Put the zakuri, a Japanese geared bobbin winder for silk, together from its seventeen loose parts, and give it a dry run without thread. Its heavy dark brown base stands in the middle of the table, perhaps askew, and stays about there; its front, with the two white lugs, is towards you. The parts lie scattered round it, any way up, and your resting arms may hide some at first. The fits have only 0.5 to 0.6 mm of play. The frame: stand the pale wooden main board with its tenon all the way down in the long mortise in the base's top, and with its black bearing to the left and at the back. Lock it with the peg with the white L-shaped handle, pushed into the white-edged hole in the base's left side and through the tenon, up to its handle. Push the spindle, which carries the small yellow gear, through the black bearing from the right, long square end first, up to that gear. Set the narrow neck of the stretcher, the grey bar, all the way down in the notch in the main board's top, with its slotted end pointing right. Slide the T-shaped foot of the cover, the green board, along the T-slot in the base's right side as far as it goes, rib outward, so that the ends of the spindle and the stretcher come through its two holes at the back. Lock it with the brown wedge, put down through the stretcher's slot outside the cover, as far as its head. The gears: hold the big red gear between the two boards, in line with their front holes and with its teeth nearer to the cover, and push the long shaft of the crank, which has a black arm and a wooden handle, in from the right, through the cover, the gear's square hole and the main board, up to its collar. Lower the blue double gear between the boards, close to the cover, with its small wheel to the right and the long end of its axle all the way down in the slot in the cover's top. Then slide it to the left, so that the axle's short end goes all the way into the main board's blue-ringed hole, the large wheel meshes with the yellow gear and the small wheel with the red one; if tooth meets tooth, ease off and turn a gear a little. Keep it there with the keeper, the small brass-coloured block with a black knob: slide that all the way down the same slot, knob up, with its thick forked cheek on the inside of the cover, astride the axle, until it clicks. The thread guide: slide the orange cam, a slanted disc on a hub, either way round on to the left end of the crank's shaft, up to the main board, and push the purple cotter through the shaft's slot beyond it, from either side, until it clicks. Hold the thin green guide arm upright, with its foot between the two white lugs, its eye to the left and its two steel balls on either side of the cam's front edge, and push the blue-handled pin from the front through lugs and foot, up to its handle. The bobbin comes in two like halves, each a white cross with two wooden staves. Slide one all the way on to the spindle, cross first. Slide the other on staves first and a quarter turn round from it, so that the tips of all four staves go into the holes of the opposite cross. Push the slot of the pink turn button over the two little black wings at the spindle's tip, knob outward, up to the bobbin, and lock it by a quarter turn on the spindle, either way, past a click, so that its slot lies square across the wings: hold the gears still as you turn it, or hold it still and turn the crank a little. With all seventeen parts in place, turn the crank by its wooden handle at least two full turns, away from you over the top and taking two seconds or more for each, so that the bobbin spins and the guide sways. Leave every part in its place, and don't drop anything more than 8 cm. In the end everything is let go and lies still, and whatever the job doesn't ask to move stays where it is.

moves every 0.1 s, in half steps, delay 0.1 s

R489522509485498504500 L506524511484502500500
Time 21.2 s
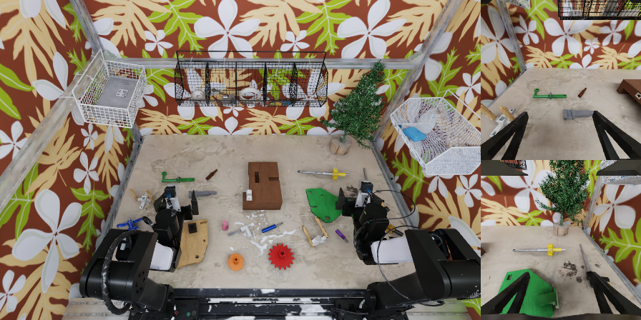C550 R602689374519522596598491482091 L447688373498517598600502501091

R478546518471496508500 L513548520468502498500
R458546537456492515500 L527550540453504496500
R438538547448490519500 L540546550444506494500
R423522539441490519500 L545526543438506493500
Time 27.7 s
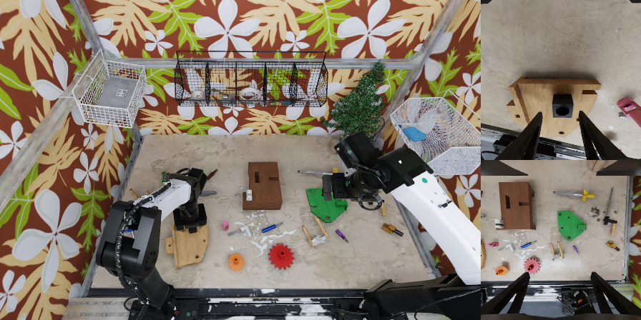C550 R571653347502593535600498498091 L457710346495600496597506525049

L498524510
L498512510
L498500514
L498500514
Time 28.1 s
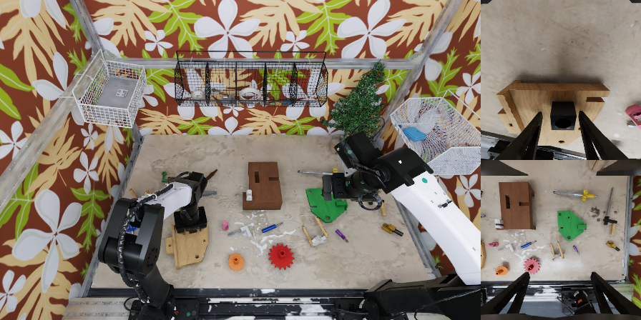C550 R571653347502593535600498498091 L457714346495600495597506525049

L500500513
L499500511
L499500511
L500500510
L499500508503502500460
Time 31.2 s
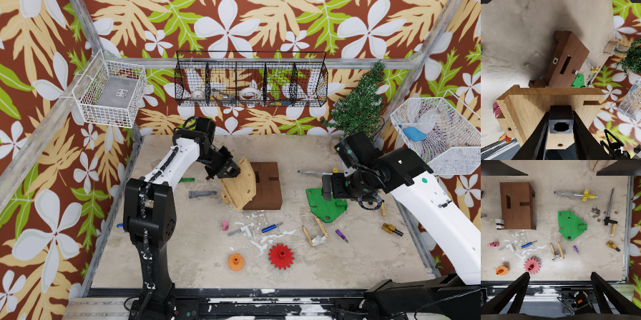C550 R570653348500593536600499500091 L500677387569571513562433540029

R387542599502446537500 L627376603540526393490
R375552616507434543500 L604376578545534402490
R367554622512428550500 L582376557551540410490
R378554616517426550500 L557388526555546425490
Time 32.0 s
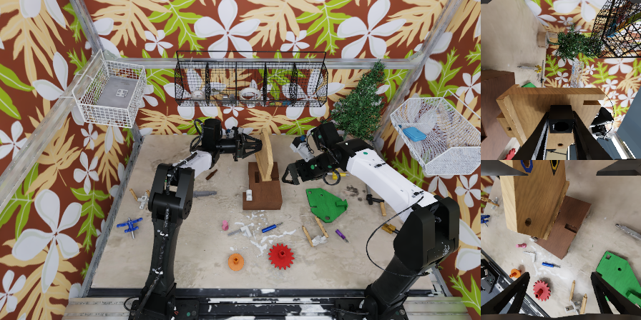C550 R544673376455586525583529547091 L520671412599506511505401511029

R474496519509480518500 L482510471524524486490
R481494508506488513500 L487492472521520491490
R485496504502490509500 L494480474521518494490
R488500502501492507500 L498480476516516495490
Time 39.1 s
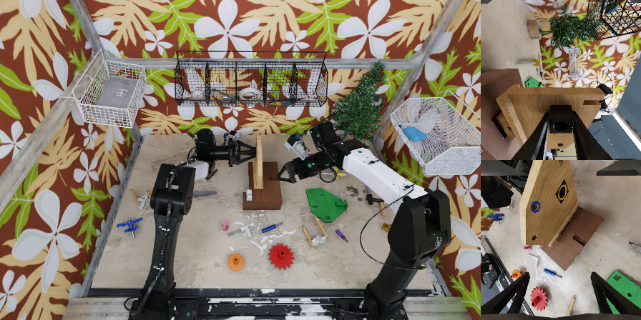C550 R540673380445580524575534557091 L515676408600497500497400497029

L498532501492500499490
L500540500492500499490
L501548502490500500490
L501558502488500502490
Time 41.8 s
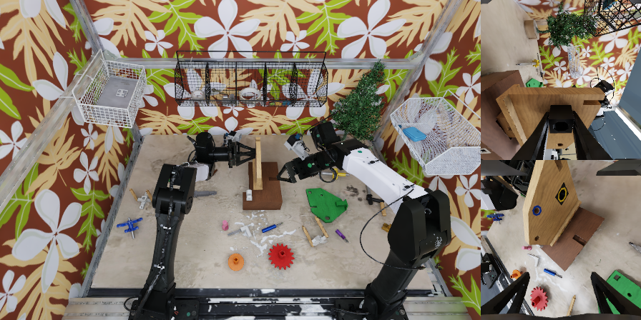C550 R540673380445580524575534557091 L515677407600495498495400492029

hold
L500496500
L501488502496500501490
L501490502490498503490
L504490502484498505490
L506484501487498506490
L509478498487498506490
L507480497490500503490
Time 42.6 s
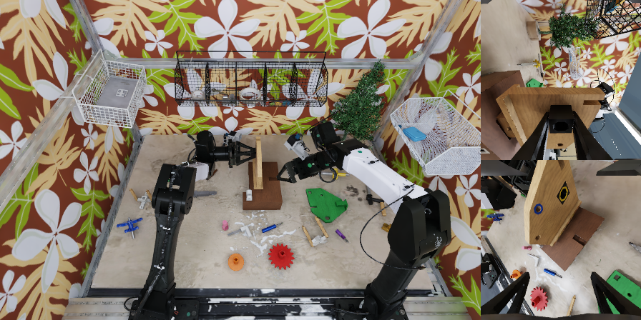C550 R540673380445580524575534557091 L515677408600497500497400495029

L506480495491500502490
L505486493493502501490
L505492493494502502490
L505492493494502502490
L505492493494502502490
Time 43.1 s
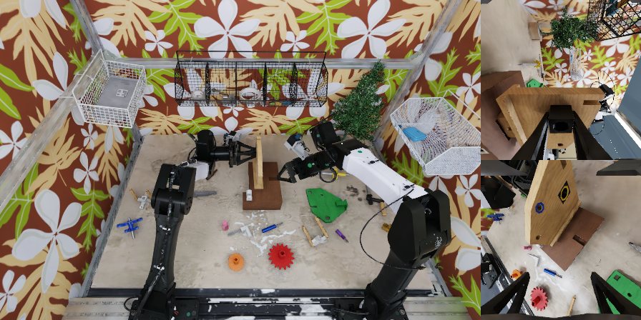C550 R540673380445580524575534557091 L516677408600497501497400496029

L505490493494502502490
L505490493493502501490
L503490495493502501490
L505492493493502501490
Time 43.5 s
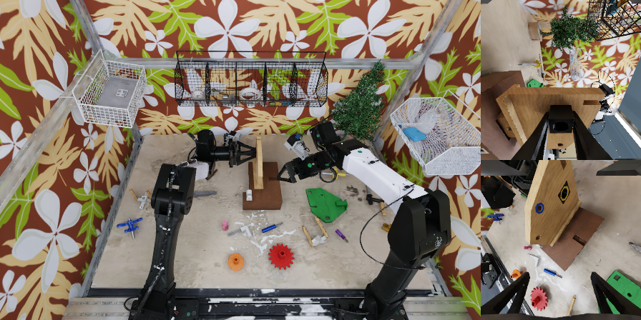C550 R540673380445580524575534557091 L516677408600498501498400496029

L503492495493502501490
L503492495
L501492494
L501492494
L501492494
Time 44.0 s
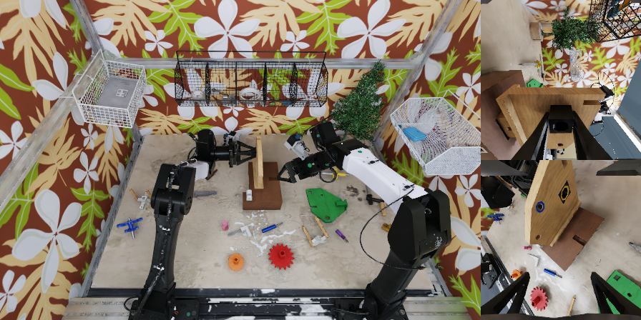C550 R540673380445580524575534557091 L516677409600498501498400499029

L501492494
L499492496
L499494496
L499494496
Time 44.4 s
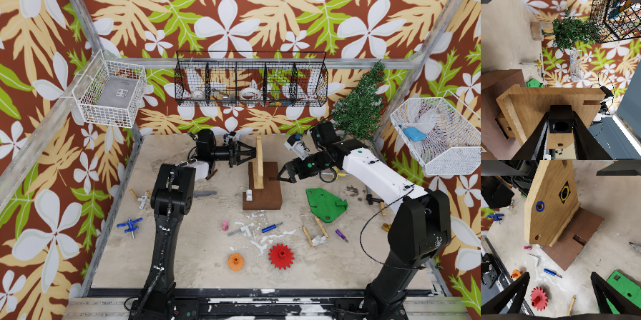C550 R540673380445580524575534557091 L516677409600498501498400500029

L501492494
L500488500509500498490
L500488500509500498490
L500488500509500498490
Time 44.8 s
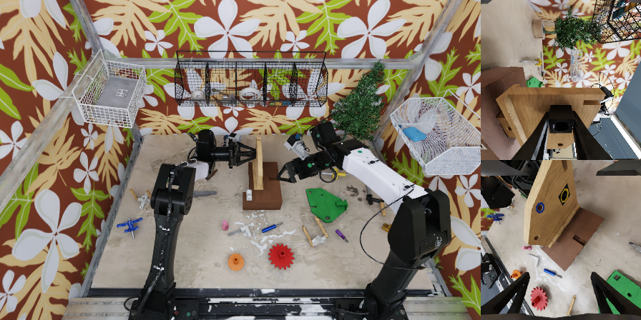C550 R540673380445580524575534557091 L516678408600499501499400503029

L500488500507500499490
L500488500507500499490
L501490502507500499490
L501490502507500499490
L501490502
L500490503
L500490503
L499488506
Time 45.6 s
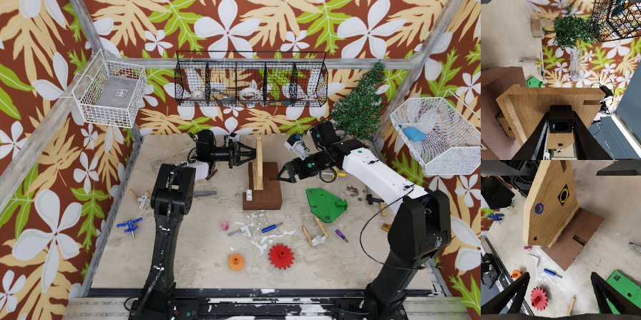C550 R540673380445580524575534557091 L516678408600498500498400502029

L501488504
L501490504
L501490504
L499490506
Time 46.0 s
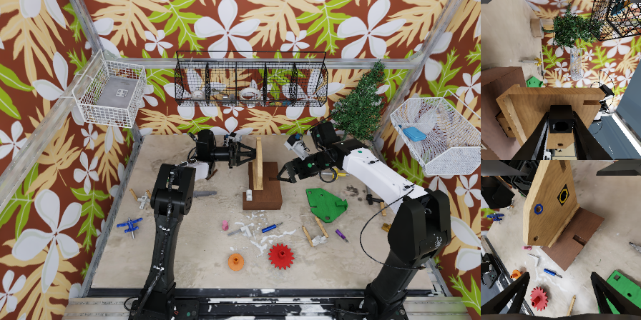C550 R540673380445580524575534557091 L516678408600498500498400500029

L499490506
L499490506
L502490506
L501492504
L501494504
L500498503
hold
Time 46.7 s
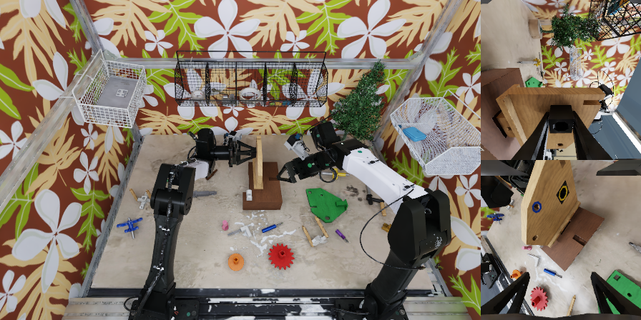C550 R540673380445580524575534557091 L516676408600498500498400499029

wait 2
L500504503
L500508500
L500510500
L500514500
L500516500
L500520500
L498520501
L498520501
L500520500
L500520500
L500520500
L500520500
L500522500
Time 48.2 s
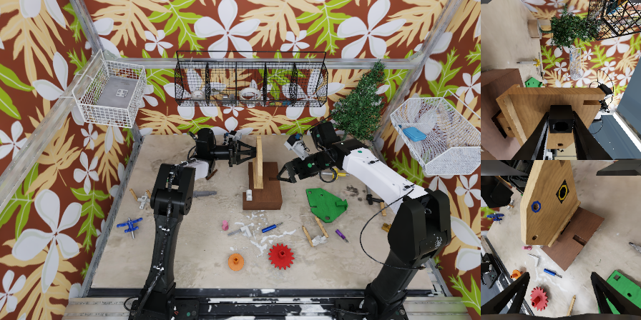C550 R540673380445580524575534557091 L516676408600498500498400498029

L500522500
L500524500493500501490
L500524500493500501490
L500522500493500501490
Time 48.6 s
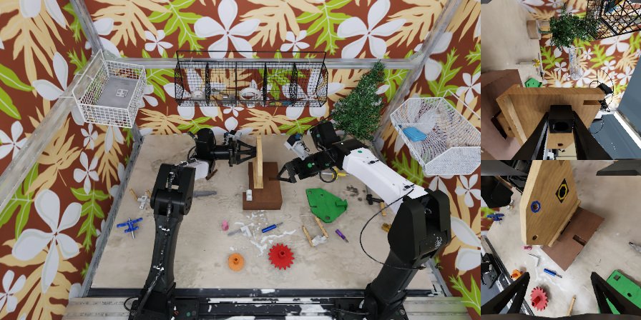C550 R540673380445580524575534557091 L516676408600498500498400496029

L500520500493500501490
L500510500
L500508500
L500508500
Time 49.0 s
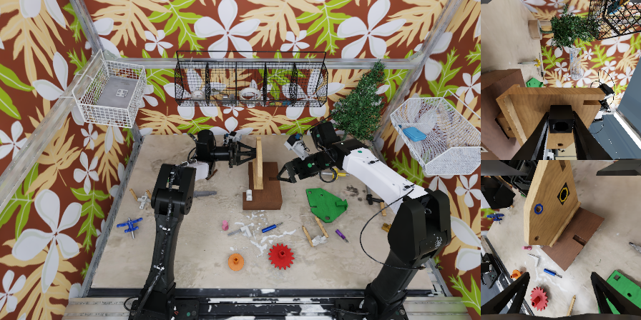C550 R540673380445580524575534557091 L516677408600498500498400497029

L500508500
L500508500
L500508500
L500508500
L500508500
L500508500
L500508500
L500506500
L500506500
L500500500500500500490
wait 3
L500494500
L500488500497500500490
L498482501
L496478501
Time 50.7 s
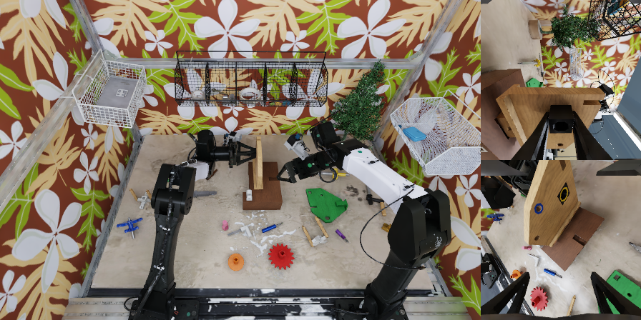C550 R540673380445580524575534557091 L516677408600497500497400498029

L497478500
L499478498
L500484497
L500490497
L500490497
L500490497
L499490498
L500490497
L500490497
L500490497
L499490498
L499490498
L500490497
L500490497
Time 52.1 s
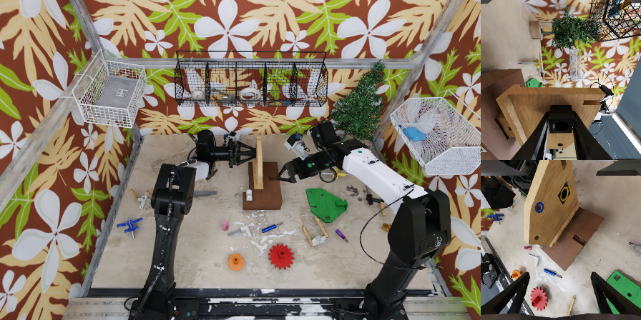C550 R540673380445580524575534557091 L516678408600498501498400501029

L500486500507500499490
L500484500507500499490
L500484500507500499490
L500486500507500499490
L500486500507500499490
L500486500507500499490
L500486500507500499490
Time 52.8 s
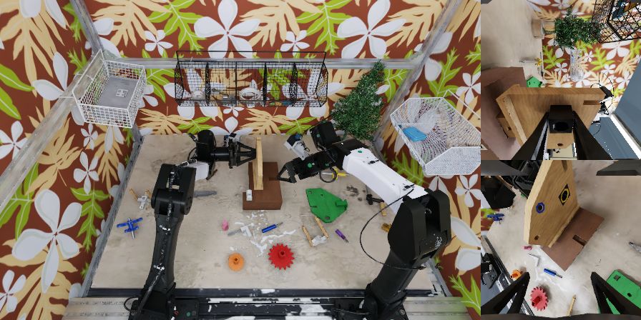C550 R540673380445580524575534557091 L516678408600498500498400503029

L500486500507500499490
L500486500
L500486500
L500486500
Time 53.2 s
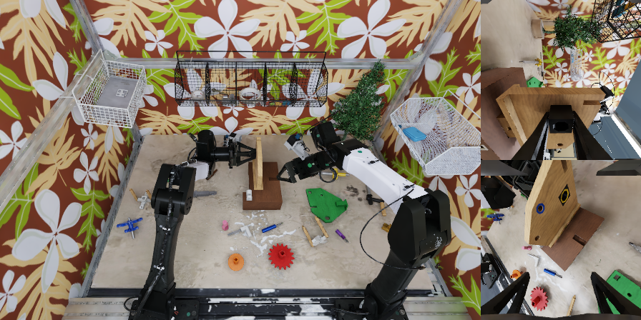C550 R540673380445580524575534557091 L516678408600498500498400501029

L500488500
L500490500
L500496500
hold
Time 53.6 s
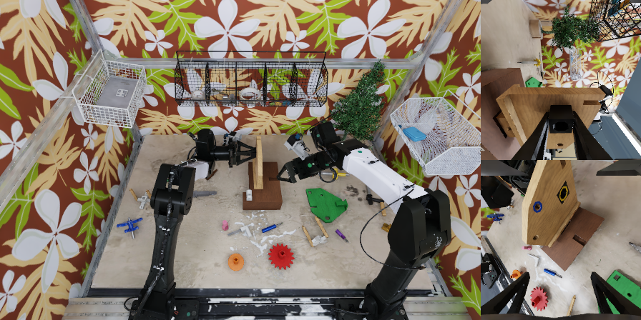C550 R540673380445580524575534557091 L516677408600498500498400500029

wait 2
L500504500
L500506500
L498510501
L498512501
L500516500
L500518500
L500518500
L500520500
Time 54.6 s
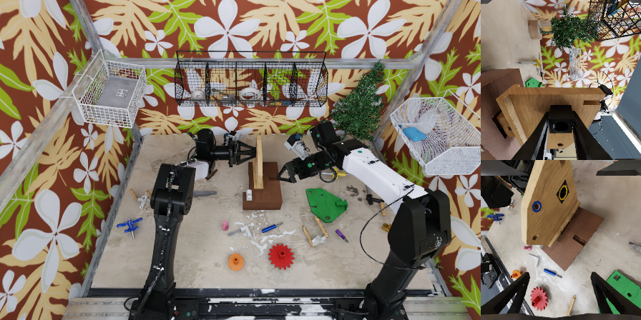C550 R540673380445580524575534557091 L516676408600498500498400499029

L500520500
L500520500
L500520500
L500522500
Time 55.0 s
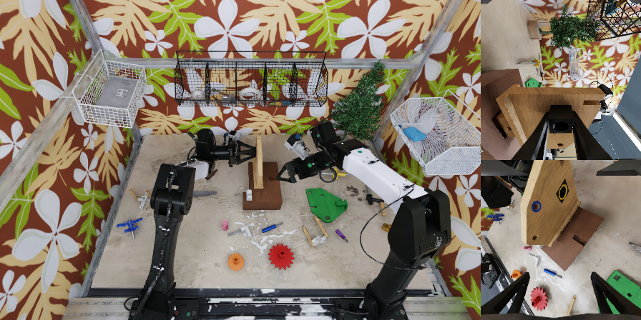C550 R540673380445580524575534557091 L516676408600497500497400498029

L500522500
L500522500
L500522500494500502490
L500520500494500502490
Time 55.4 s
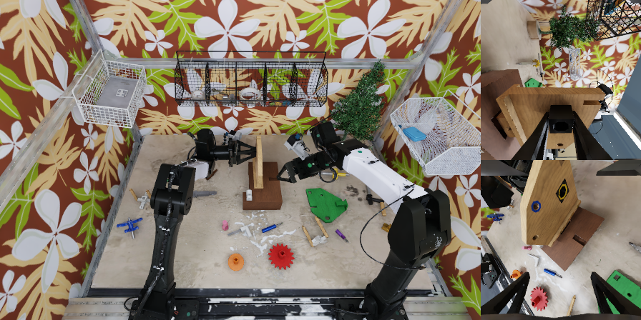C550 R540673380445580524575534557091 L516676408600497500497400497029

L500518500494500502490
L500512500
L500500500500500500490
hold
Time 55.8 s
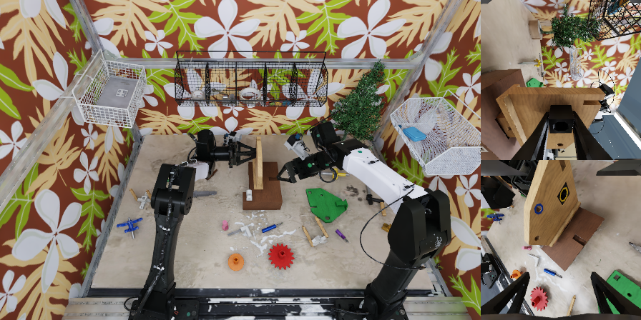C550 R540673380445580524575534557091 L516677408600498500498400497029

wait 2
L503490497497500500490
L505478496496502501490
L505478496
L502480499
L502486499
L500492500
L502492499
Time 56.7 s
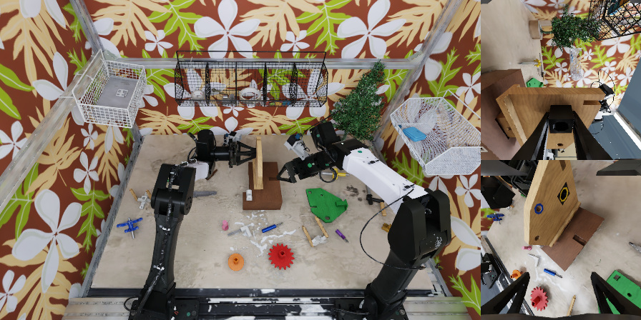C550 R540673380445580524575534557091 L516677408600498500498400498029

L500490500
L500490500
L500490500
L500490500
L500490500
L500490500
L499492498
L500492497
L500492497
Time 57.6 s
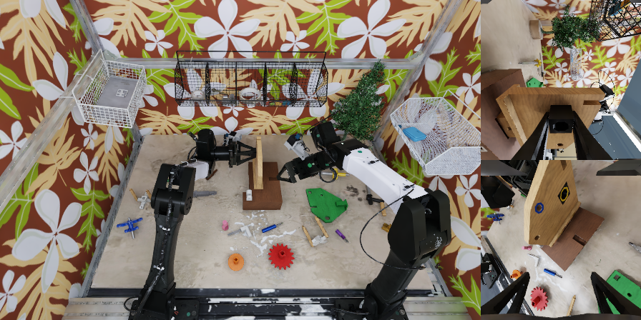C550 R540673380445580524575534557091 L516677408600498500498400499029

L500492497
L499490498
L499486498506500498490
L499484498506500498490
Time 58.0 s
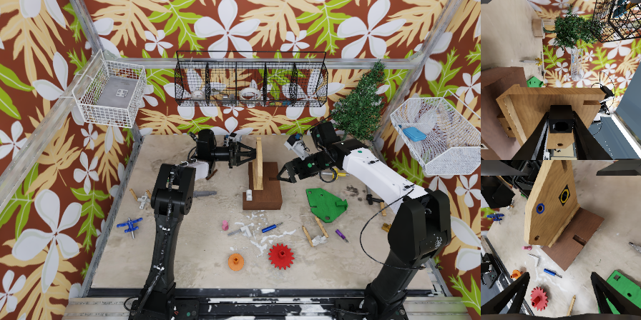C550 R540673380445580524575534557091 L516678408600499500499400502029

L502486499506500498490
L502486499506500498490
L500488500506500498490
L498490501
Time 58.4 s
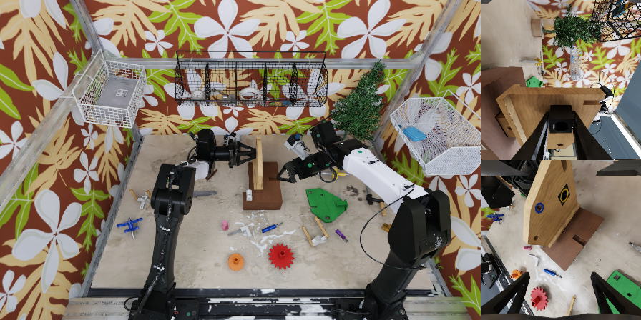C550 R540673380445580524575534557091 L516678408600498500498400502029

L500492500
L500496500
hold
hold
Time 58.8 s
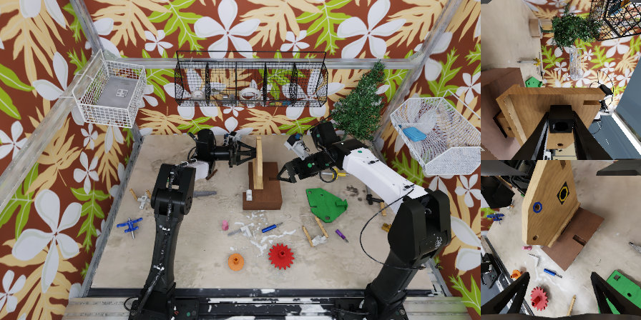C550 R540673380445580524575534557091 L516677408600498499498400500029

hold
L502500499
hold
hold
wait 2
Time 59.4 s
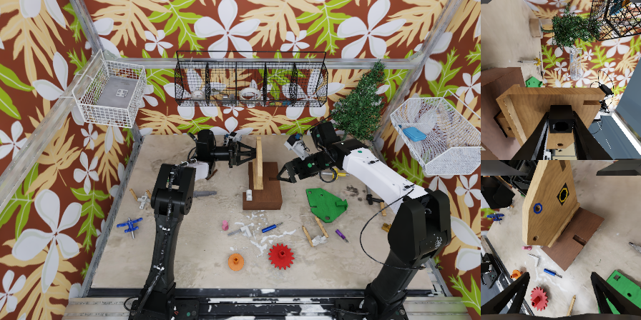C550 R540673380445580524575534557091 L516677408600498499498400500029

hold
L501500502
L501504502
L501506502
L501508502
L501510502
L501514502
L501514502
L501514502
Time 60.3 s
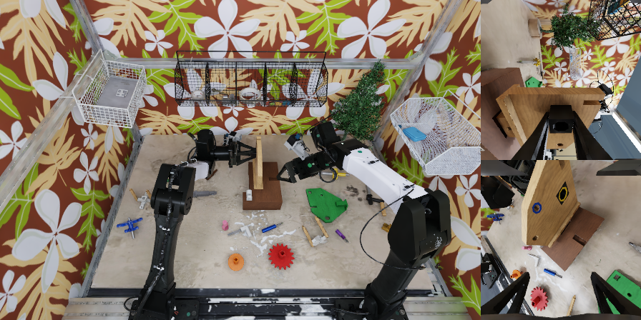C550 R540673380445580524575534557091 L516677408600498499498400499029

L501514502
L501514502
L501514502
L501514502
L501512502
L501512502
L501512502
L501512502
L501512502
L501512502
L501510502
L501510502
L501510502
L500506500
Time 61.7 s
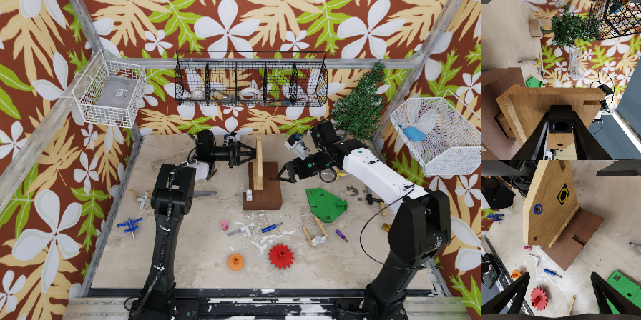C550 R540673380445580524575534557091 L516678408600498499498400499029

hold
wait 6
L498498501
L497500503502498499490
L494504502
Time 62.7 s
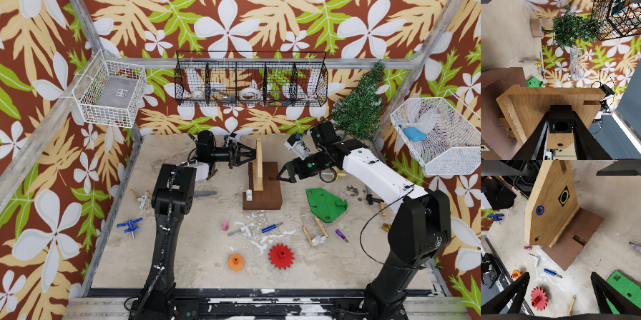C550 R540673380445580524575534557091 L516678408600498499498400500029

L494508502500498500490
L491516502
L490522503496496501490
L493526503
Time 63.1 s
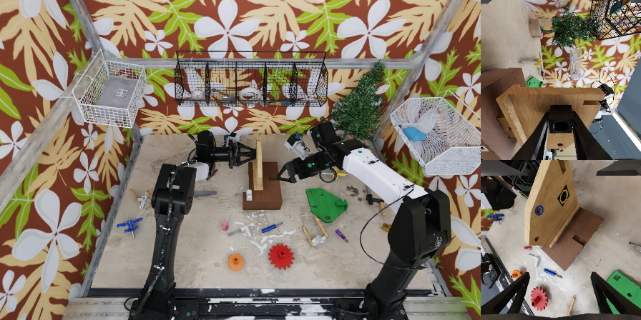C550 R540673380445580524575534557091 L516678408600497499497400499029

L494530502
L496526501
L494532502
L494532502
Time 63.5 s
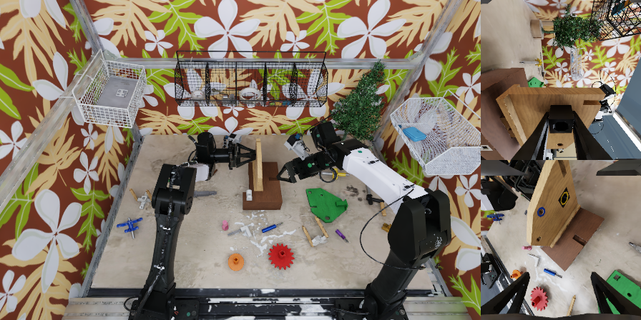C550 R540673380445580524575534557091 L515680408600497500497400499029

L494532502
L496534501
L496534501494500499490
L496530501493500501490
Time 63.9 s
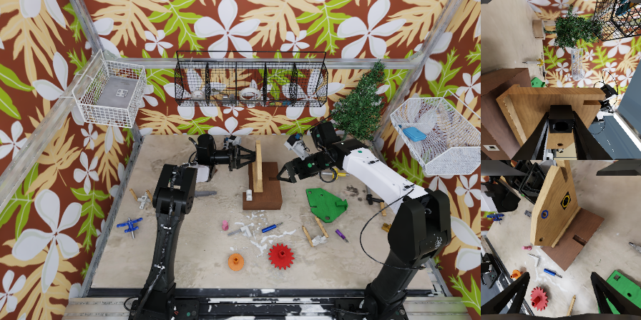C550 R540673380445580524575534557091 L515682408600497500497400499029

L496526501
L496518501
L494512502497500500490
L494506502500500500490
L494502502
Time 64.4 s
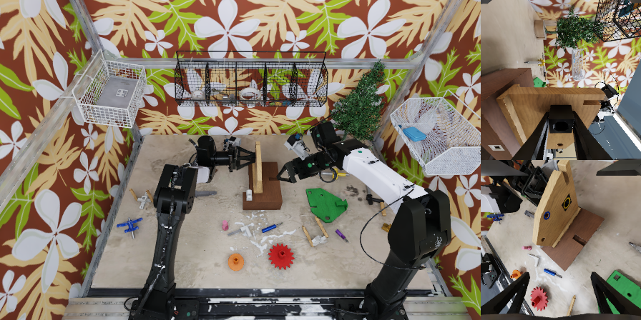C550 R540673380445580524575534557091 L515684408600497501497400500029

L496502501
L496502501
L494502502
L494502502
L496502501
hold
L498502501500500500522
L498502501500500500522
L498502501500500500519
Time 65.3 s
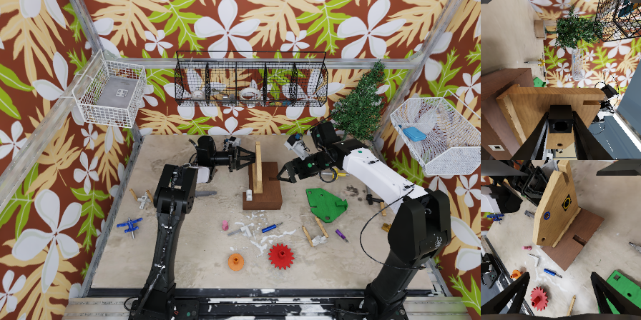C550 R540673380445580524575534557091 L515683408600497501497400500039

hold
hold
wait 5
L480502498500502500485
L461504493500504500485
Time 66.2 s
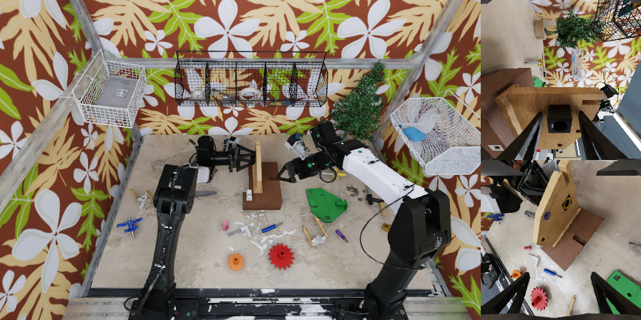C550 R540673380445580524575534557091 L515683408600497500497400500046

L436510503491496502492
L418518512483488504500
L405526528458460511500
L399524540440438518500
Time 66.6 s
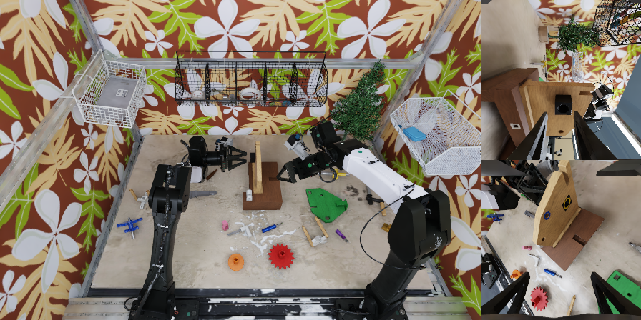C550 R540673380445580524575534557091 L505686410600498505498400505035

L405520525430422534500
L411514510428416548500
L415524461429420568500
L413542421424426581500
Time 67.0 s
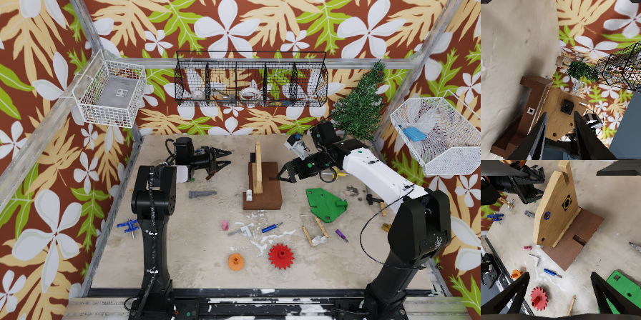C550 R540673380445580524575534557091 L490689414591519537504407538035

L422534375429442590500
L429516344436456595500
L454486324450476594500
L466464317460490591500
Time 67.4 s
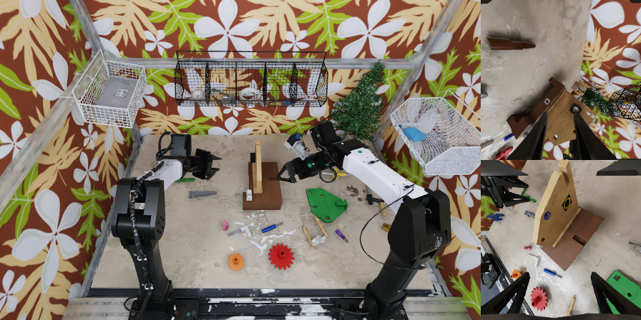C550 R540673380445580524575534557091 L481687402562561550522426564035

L481462320469504589500
L492460327476512588500
L524484345484524582500
L547504357490532577500
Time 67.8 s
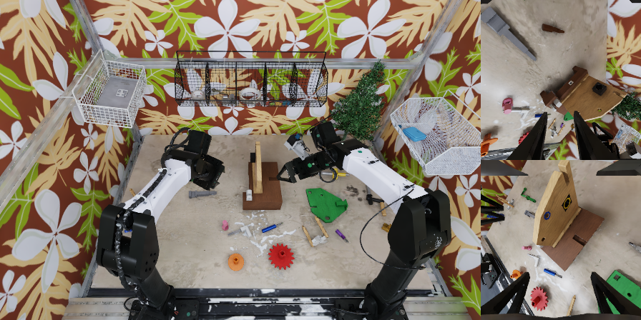C550 R540673380445580524575534557091 L485678378535584541550446568035

L557548377490536570500
L558574397490536564500
L549600414491530559500
L543622419491528556500
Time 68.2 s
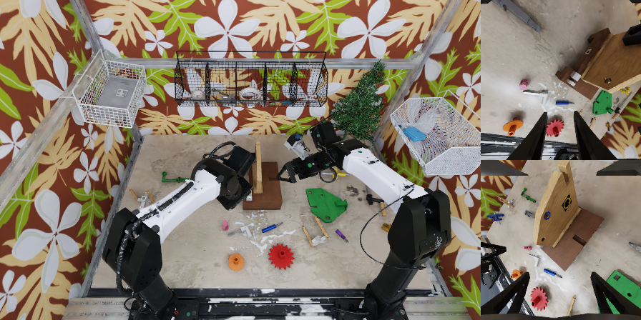C550 R540673380445580524575534557091 L501683359518593532578466553035

L527620422493524549500
L516610428497520544500
L503584443498514535500
L495568455501510530500
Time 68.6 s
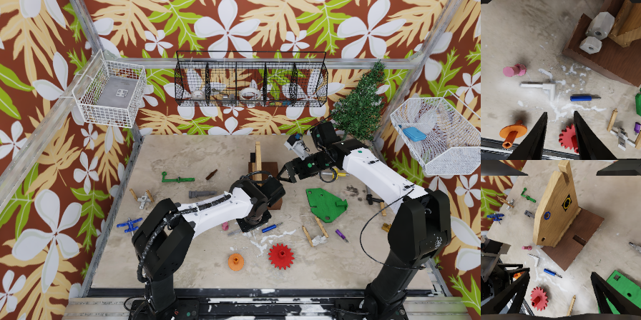C550 R540673380445580524575534557091 L511701347504597525591487540035

L483540473502504522500
L475522484502500519500
L472510491501498514500
L471508493501498514500
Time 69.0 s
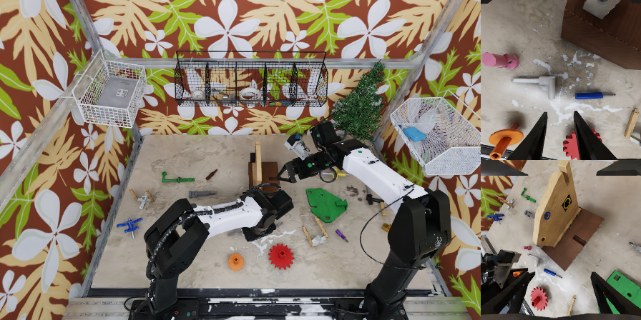C550 R540673380445580524575534557091 L513707343499597524593492536035

L472508491501498514500
L472508491501498514500
L474508490500498513500
L477508488499500511500
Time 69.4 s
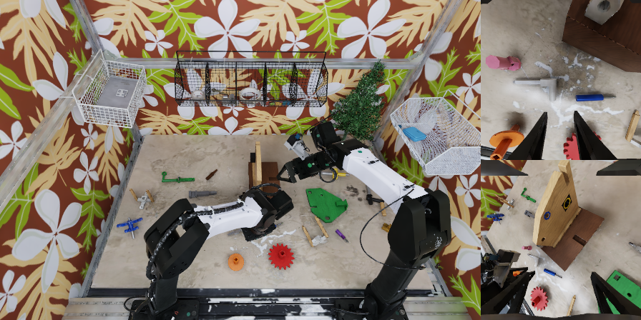C550 R540673380445580524575534557091 L512707344497597526593493536035

L482506491498500507500
L491502495
L496498498
hold
